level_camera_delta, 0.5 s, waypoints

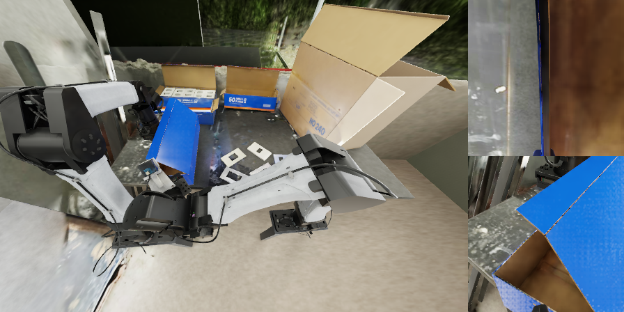R -208 378 195, -56 30 77, 80 -2 60, 0. L -308 460 405, 0 100 0, 100 0 8, 4. Camera 559, 3 80 60, 100 -4 0

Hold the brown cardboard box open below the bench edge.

R497494499501502502500 L499500497499500501496
